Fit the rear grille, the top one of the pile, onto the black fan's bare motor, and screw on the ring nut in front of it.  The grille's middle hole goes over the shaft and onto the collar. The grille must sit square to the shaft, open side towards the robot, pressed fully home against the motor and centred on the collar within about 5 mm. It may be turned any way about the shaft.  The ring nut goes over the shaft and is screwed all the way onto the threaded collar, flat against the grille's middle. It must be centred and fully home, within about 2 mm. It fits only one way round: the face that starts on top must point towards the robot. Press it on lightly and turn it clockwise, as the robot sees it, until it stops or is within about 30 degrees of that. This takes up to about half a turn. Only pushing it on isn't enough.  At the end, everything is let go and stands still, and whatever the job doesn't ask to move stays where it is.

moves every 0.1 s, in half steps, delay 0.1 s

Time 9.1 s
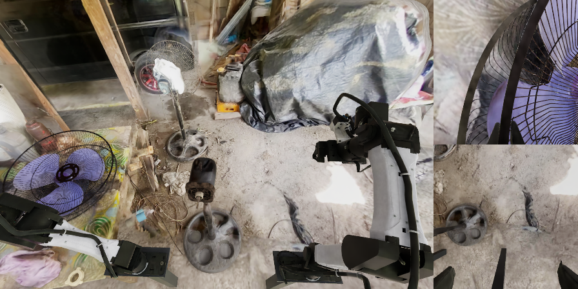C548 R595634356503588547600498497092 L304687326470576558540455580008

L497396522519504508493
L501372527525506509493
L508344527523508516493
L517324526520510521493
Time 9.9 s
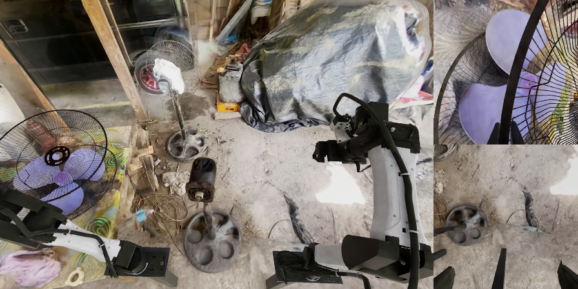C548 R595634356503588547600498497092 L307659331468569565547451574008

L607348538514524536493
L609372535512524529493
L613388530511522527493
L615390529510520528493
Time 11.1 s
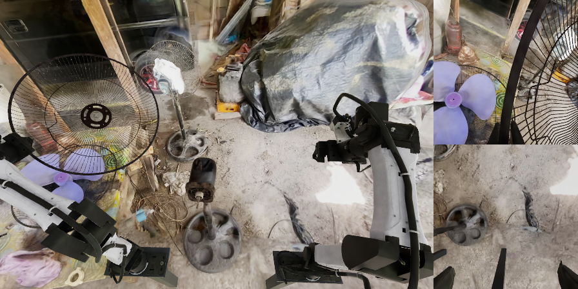C548 R595634356503588547600498497092 L356607348469542586586474544008

L619438503509512523493
L616440499509512523493
L614442495512510522493
L611444493512510522493
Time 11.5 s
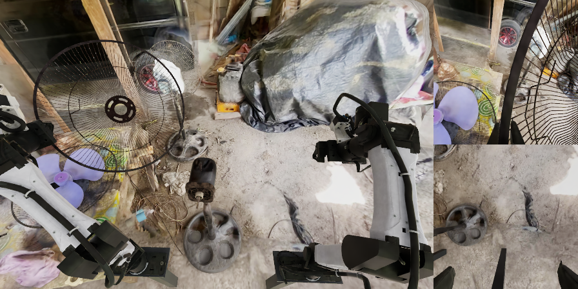C548 R595634356503588547600498497092 L378596352478533592595484528008

L610442487513510523493
L607442485515510524493
L603440480519512525493
L597436474521512526493
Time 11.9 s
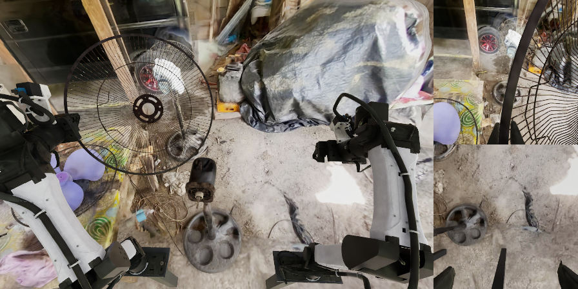C548 R595634356503588547600498497092 L400589354493526596599494509008

L589438468524510526493
L583440466524510526493
L571446463525508527493
L561448464527508525493
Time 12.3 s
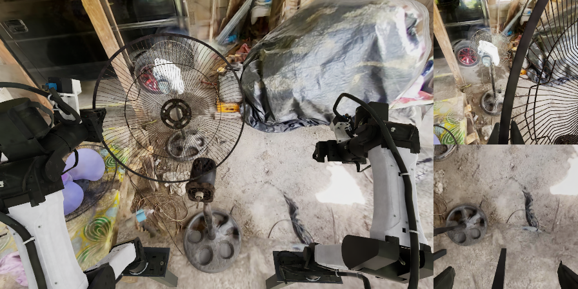C548 R595634356503588547600498497092 L421583353512519597599505487008

L549454463525506524493
L543462464523504523493
L538468465523504523493
L533472465524504521493
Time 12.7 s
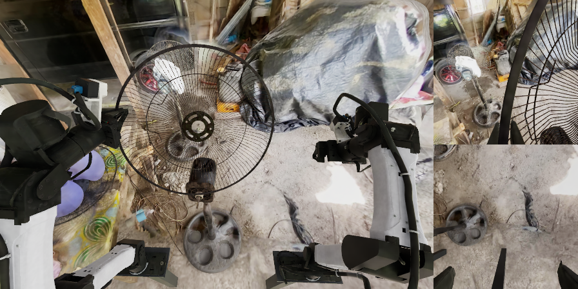C548 R595634356503588547600498497092 L438580349531515594593518467008

L526480465523502523493
L525492466522502524493
L523506472520500528493
L521514476519500529493
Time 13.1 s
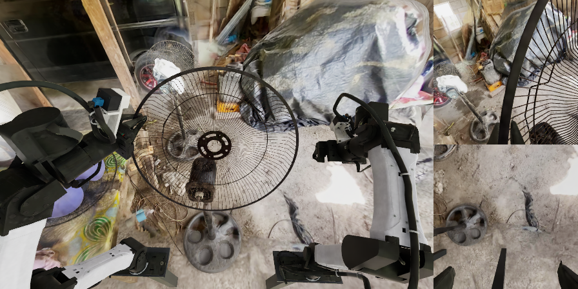C548 R595634356503588547600498497092 L452579342549513587581532450008

L514520478521498533493
L512526479522496536493
L510532478524496540493
L507538478525496541493
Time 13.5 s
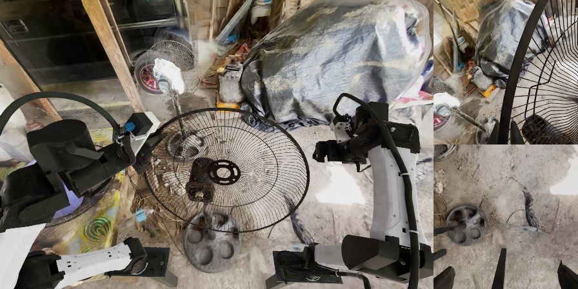C548 R595634356503588547600498497092 L465585335561518577562550439008

L501544484528494545493
L496546488529492546493
L494546491532492546493
L494546494534492542493
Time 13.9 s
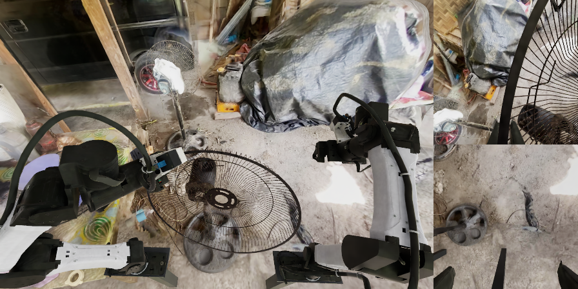C548 R595634356503588547600498497092 L474595327566528569537568437008

L494546494536492543493
L496546492538494544493
L493542496540494541493
L496538499540492537493
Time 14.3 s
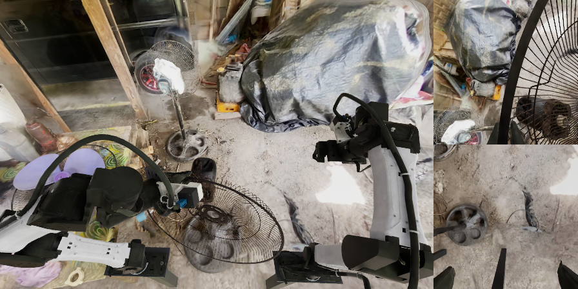C548 R595634356503588547600498497092 L479605320567537565511581442008

L492532504540492534493
L491528506539490531493
L489522509540490527493
L488518511539490524493
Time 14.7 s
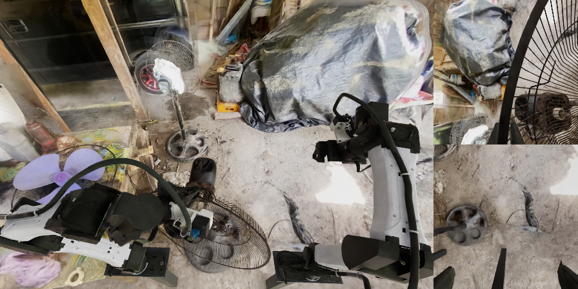C548 R595634356503588547600498497092 L484613314566542563490587452008

L484512516539488521493
L482508519537488520493
L483504522537488517493
L483500525534488513493
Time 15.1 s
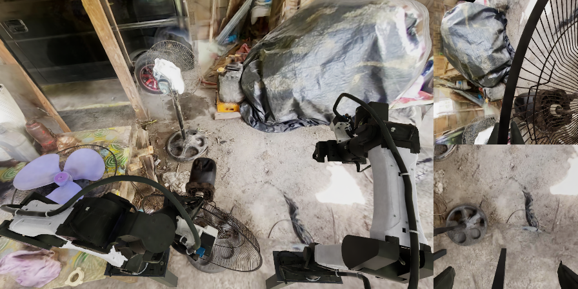C548 R595634356503588547600498497092 L486617310565544562478589459008

L482496527534486511493
L481494528532486510493
L480490530532484507493
L478488533530484506493
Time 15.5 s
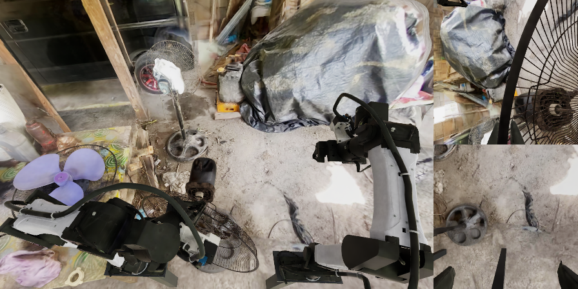C548 R595634356503588547600498497092 L487620308564545562473589463008

L477486535528484505493
L477484535528484505493
L477484535529484503493
L477482535528484502493
L475482537528482502493
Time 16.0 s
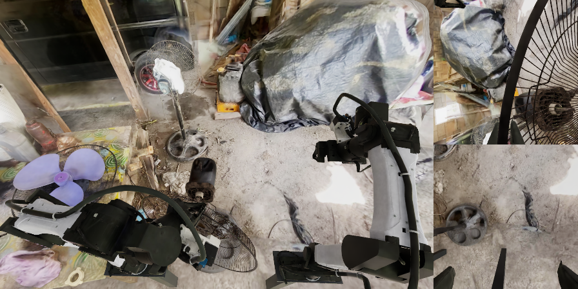C548 R595634356503588547600498497092 L487620308564545562471589465008

L477480535526482501493
L477478535526482501493
L478478536526482501493
L478476536526482498493
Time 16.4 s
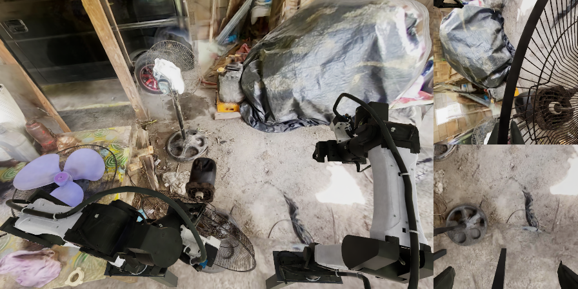C548 R595634356503588547600498497092 L487621308563546562470589465008

L477476538526482498493
L477476538526482498493
L477474538526482498493
L475476537526482498493
L500500500500500500493
hold
L498496503
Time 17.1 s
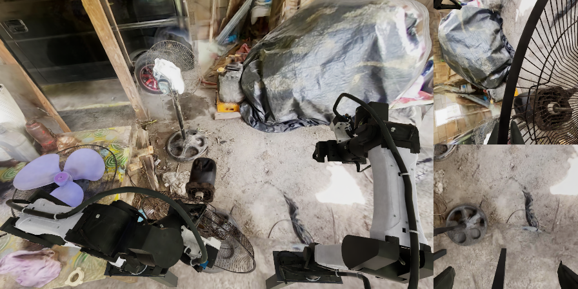C548 R595634356503588547600498497092 L488622306564548560468588464008

L492482516511492495493
L485474526516490494493
L485472529518488495493
L484472530518488495493
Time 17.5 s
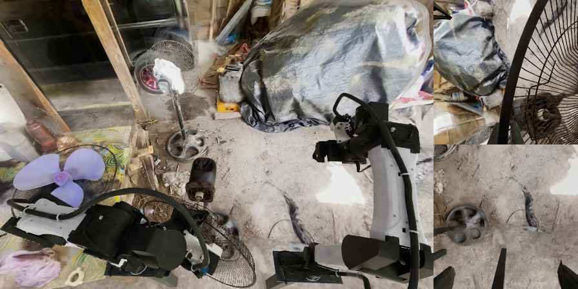C548 R595634356503588547600498497092 L490625304565552555465585461008

L484472530519488493493
L484470530519486493493
L483470532519486493493
L483470532519486493493
L485470533519486493493
L485470533519486493493
L485470533519486493493
L485470533519486493493
L485470533519486493493
L486470532519486493493
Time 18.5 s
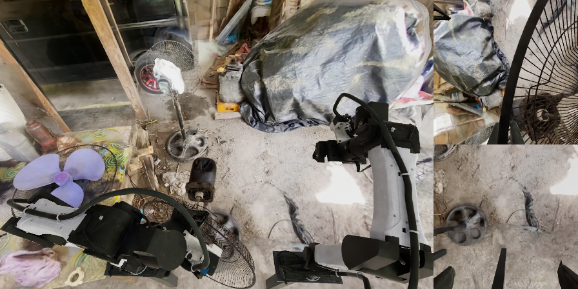C548 R595634356503588547600498497092 L489625304565553555465585460008

L485472529519488493493
L488474525516490494493
L487476523513490494493
L488480521512490496493
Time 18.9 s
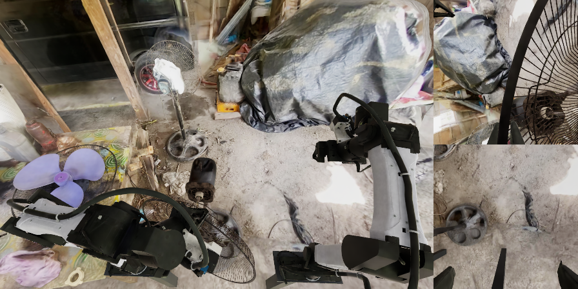C548 R595634356503588547600498497092 L489624305565551557466586462008

L488482521512490496493
L488482521512490496493
L488482521512490496493
L488482521512490496493
L488482521512490496493
L489482519511492495493
L493486514509494497493
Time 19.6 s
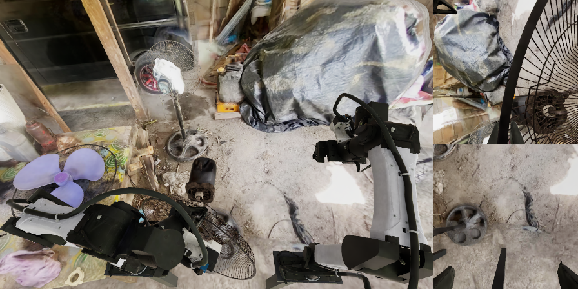C548 R595634356503588547600498497092 L488623306564549560468587464008

L496492509506496499493
L499496504
L501498503
L501498503
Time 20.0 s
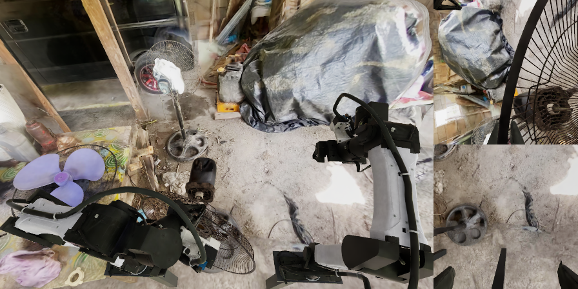C548 R595634356503588547600498497092 L487621307564547561469588465008

L497496508506496499493
L494494513508494498493
L491492518512492501493
L489492519514492500493
L492496516512494501493
L492498516512494501493
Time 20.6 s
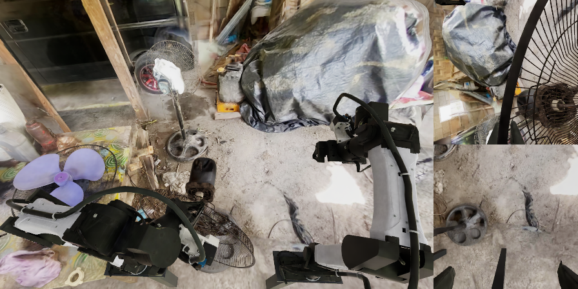C548 R595634356503588547600498497092 L486619308563543564471590468008

L492504516512494503493
L493508514511494505493
L493510514510494507493
L495512511508494506493
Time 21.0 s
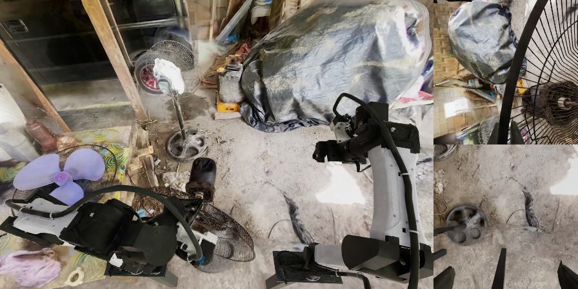C548 R595634356503588547600498497092 L485618310563540567473592470008

L496512509508494506493
L497514508506496506493
L497514508506496506493
L498516506506498506493
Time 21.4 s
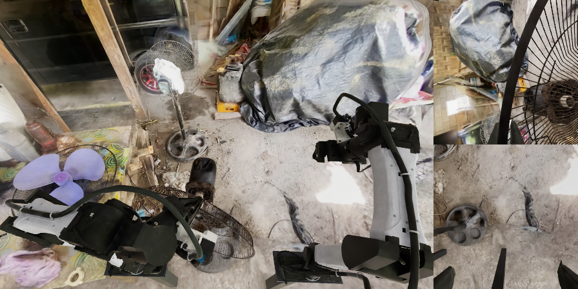C548 R595634356503588547600498497092 L485617310562539568473592471008

L498516506506498506493
L498516506506498506493
L498514506504496505493
L498514506504496505493
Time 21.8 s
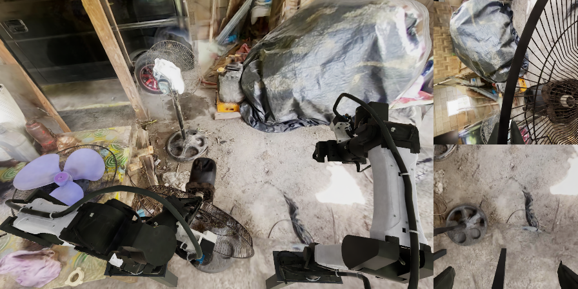C548 R595634356503588547600498497092 L485617310562539568473592472008

L499514504504496505493
L499514504504496505493
L499514504504496505493
L498514506504496505493
L498516513501492506493
L498518521498490506493
L495520528497486505493
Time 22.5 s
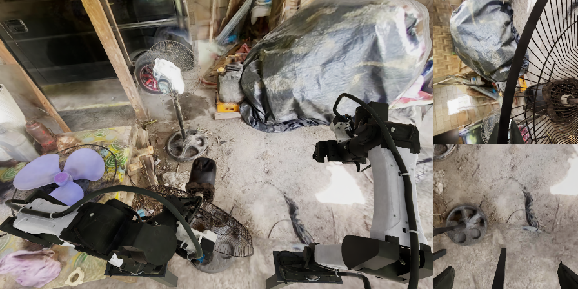C548 R595634356503588547600498497092 L484617311561539569473592472008

L497522529494488506493
L503520528492488504493
L508518527493488503493
L512516529493486500493
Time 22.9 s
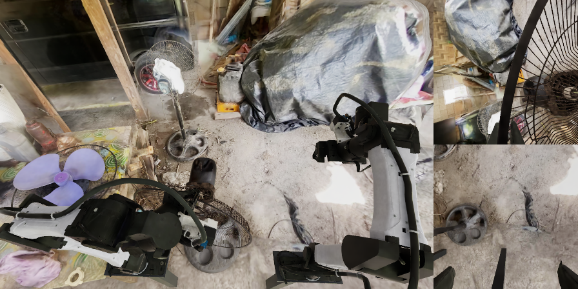C548 R595634356503588547600498497092 L483618317554541574475591468008

L509512533495482497493
L508510534495482497493
L508508532496484495493
L506506523498488496493
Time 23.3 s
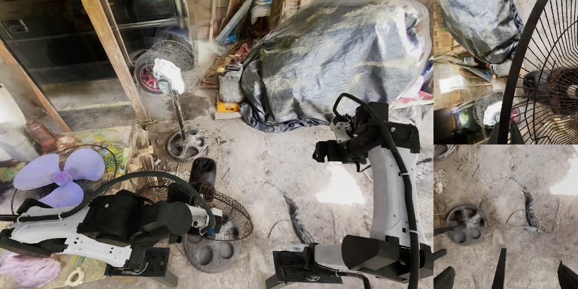C548 R595634356503588547600498497092 L483619322547541578479591465008

L507506519497492498493
L507508519496492499493
L508508520497492498493
L509506511
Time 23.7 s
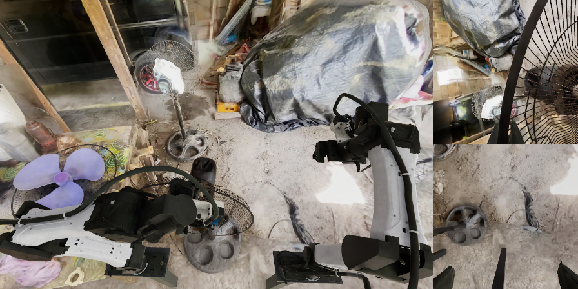C548 R595634356503588547600498497092 L483620326542541581482591463008

L511506509
L509510511497498501493
L511510512
L511512509
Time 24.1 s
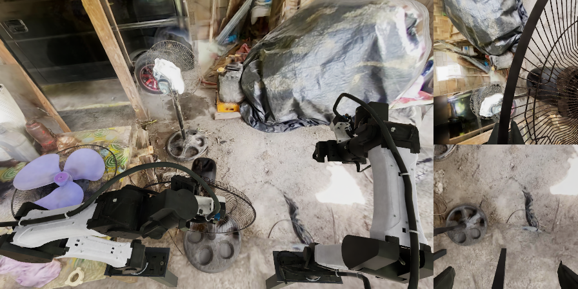C548 R595634356503588547600498497092 L483619328541540582486592463008

L511512505497502505493
L509512501497504505493
L510512499
L507510500
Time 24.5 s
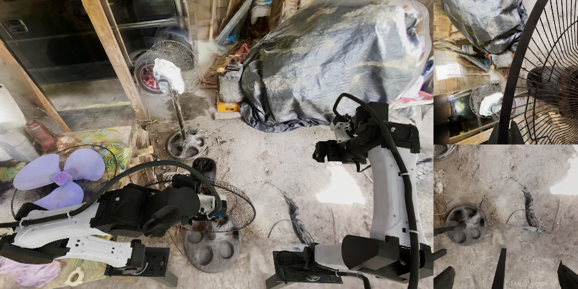C548 R595634356503588547600498497092 L483619329540540582485591462008

L507508500
L507508500
L507508500
L507508500
L507508500
L507508500
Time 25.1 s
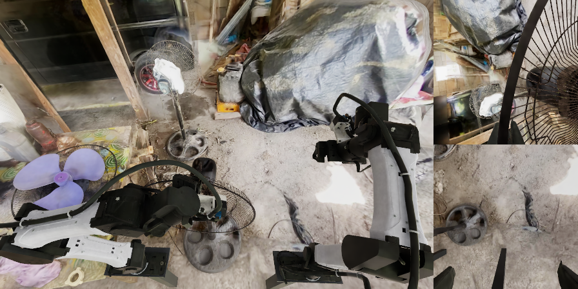C548 R595634356503588546600498497092 L483620329541541582484591462008

L506506499
L503504499
hold
hold
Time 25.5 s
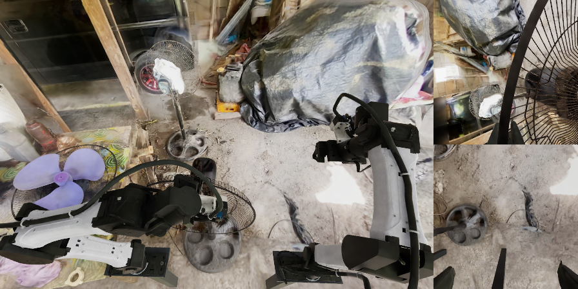C548 R595634356503588546600498497092 L484620329541542581483591462008

L501500498501498498493
L501496496504498498493
L499496497
hold
L501498506
L504500512502498501493
L507504522502498504493
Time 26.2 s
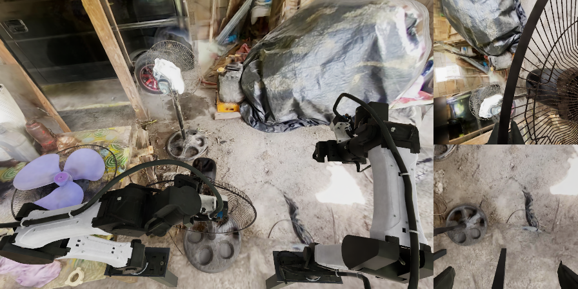C548 R595634356503588546600498497092 L484620329542541581485591462008

L508510524502498508493
L510510521502500508493
L508510513499502509493
L504508515500502507493
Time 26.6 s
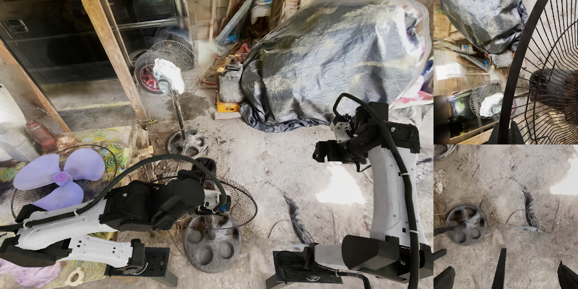C548 R595634356503588546600498497092 L486620332539541582484591462008

L507504514
L506502509
L505502511
L504504515502500504493
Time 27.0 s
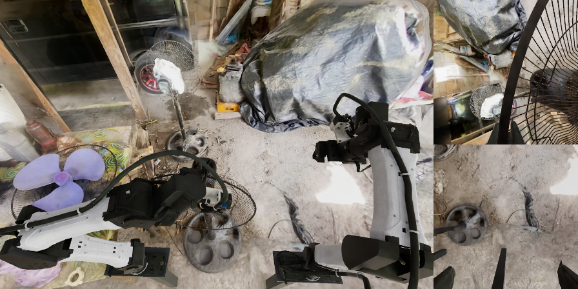C548 R595634356503588546600498497092 L486621334540542582482591462008

L504504512
L504506508
L503506502
L503506502
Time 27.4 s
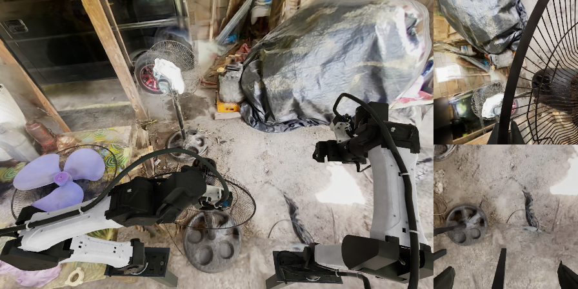C548 R595634356503588546600498497092 L487620336539542582481591463008

L501504503
L501504503
L501504503
L501504503
L501504503
L502504501
L502504501
L502504501
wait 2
L499504502500498500532
L499504502500498500532
L498508499499500502521
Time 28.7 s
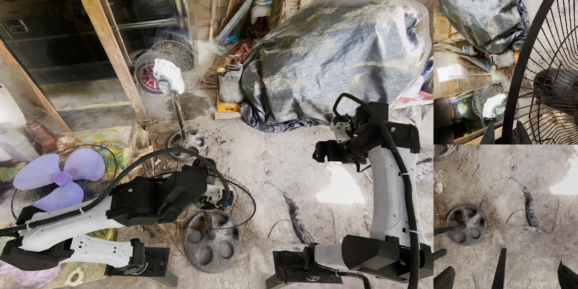C548 R595634356503588546600498497092 L487620336539541583482591464028

L501510496
L501512496
L501512496495502504500
L500506478495502504500
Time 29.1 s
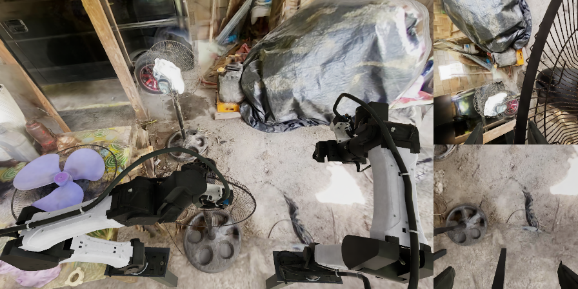C548 R595634356503588546600498497092 L487619337538540583482592465038

L500500464496502502500
L502482439
L504462423496500492500
L477452434481496475500
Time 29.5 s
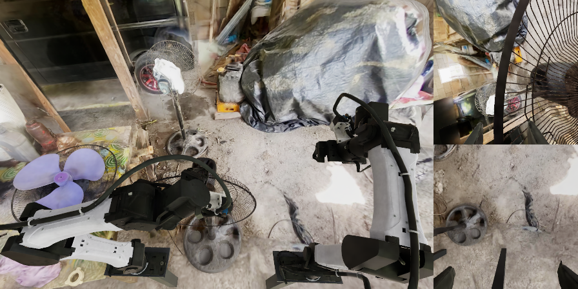C548 R595634356503588546600498497092 L486620331537543583474590465038

L452450453467490459500
L407454476452480446500
L379460486441478441500
L362484494440470443500
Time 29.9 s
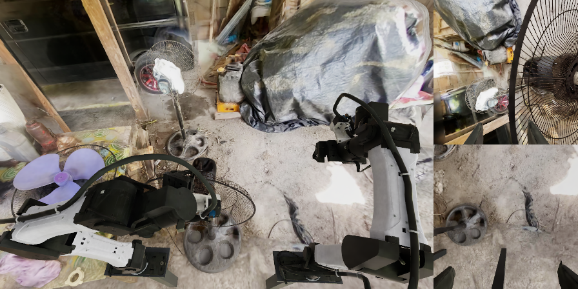C548 R595634356503588546600498497092 L475613326536548580487587453038

L362508494440466450500
L379538491445462463500
L392550485451460469500
L413564483454460479500
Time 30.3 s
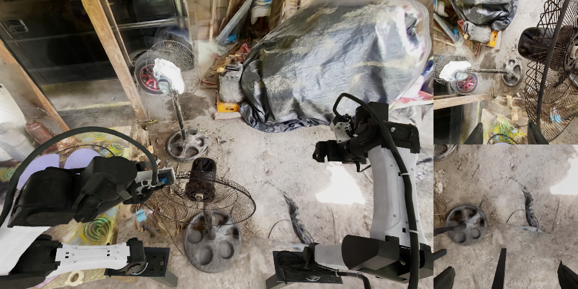C548 R595634356503588546600498497092 L447613329527557578524574437038

L421574481457460485500
L432580479460462488507
L437580475462464489507
L442578471465466488506
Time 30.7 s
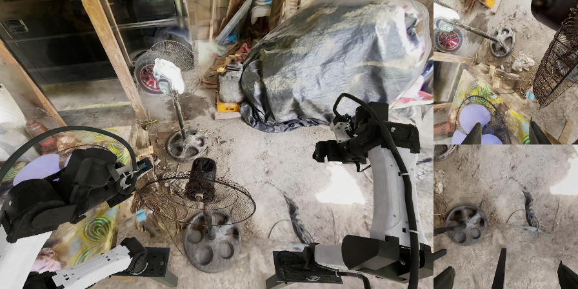C548 R595634356503588546600498497092 L428622328504568574551562440043

L445576470466466489500
L447576467467466488505
L448576463468466486500
L449576458470466484505
